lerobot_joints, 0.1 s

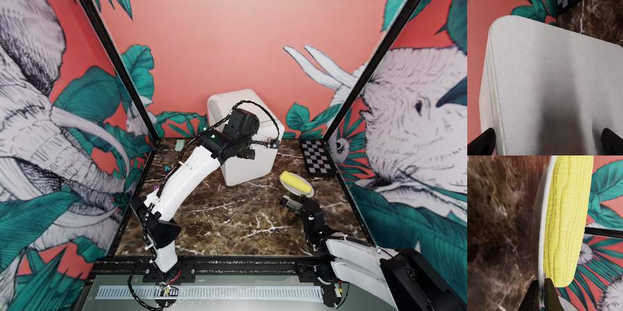R joints 23 66 6 31 33 -71, 288 -280 69, 89 -23 -40, 39 -12 91, 4. L joints -42 106 121 -48 -8 70, 402 -20 352, 71 -45 -55, -58 7 -81, 96. Camera -50 62 790, 64 -1 -77, 0 -100 1
{"right_j1.pos": 23.4, "right_j2.pos": 65.9, "right_j3.pos": 6.2, "right_j4.pos": 31.0, "right_j5.pos": 33.1, "right_j6.pos": -70.8, "right_grip.pos": 4, "left_j1.pos": -41.6, "left_j2.pos": 106.1, "left_j3.pos": 121.0, "left_j4.pos": -48.0, "left_j5.pos": -8.4, "left_j6.pos": 70.4, "left_grip.pos": 100}

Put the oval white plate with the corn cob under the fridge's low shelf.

{"right_j1.pos": 15.1, "right_j2.pos": 71.2, "right_j3.pos": 5.3, "right_j4.pos": 42.6, "right_j5.pos": 23.3, "right_j6.pos": -76.7, "right_grip.pos": 0, "left_j1.pos": -42.2, "left_j2.pos": 104.8, "left_j3.pos": 118.3, "left_j4.pos": -49.4, "left_j5.pos": -7.7, "left_j6.pos": 70.3, "left_grip.pos": 100}
